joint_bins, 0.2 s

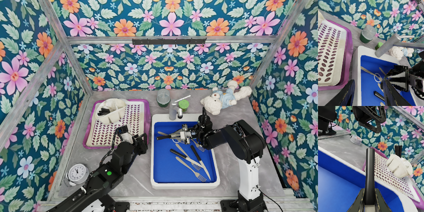R joints 24 120 50 62 -73 -39, 316 7 109, -12 99 -6, 86 13 49, 15. L joints -39 46 24 4 -18 -40, 273 152 194, 89 -33 -31, -12 -84 53, 45. Camera -109 70 892, 63 0 -78, -1 -100 -1

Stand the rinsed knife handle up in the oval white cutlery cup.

128 131 130 139 126 134 0 104 137 116 159 111 120 124
